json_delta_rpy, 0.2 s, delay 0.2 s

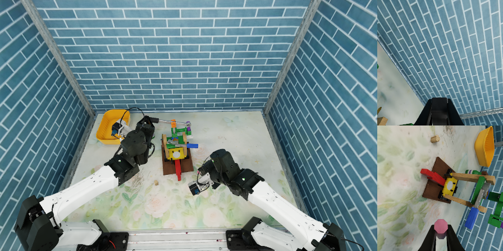R 227 -105 186, 49 51 -71, 56 44 70, 14. L 378 118 347, 100 1 -5, 5 -35 93, 18. Camera -126 -45 914, 64 -1 -77, -2 -100 0

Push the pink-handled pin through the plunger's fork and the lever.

{"right": {"position": {"x": 5.4, "y": 14.3, "z": 17.7}, "rotation": {"roll": 5.4, "pitch": -4.6, "yaw": 4.1}, "grip": 0.00}, "left": {"grip": 0.00}}
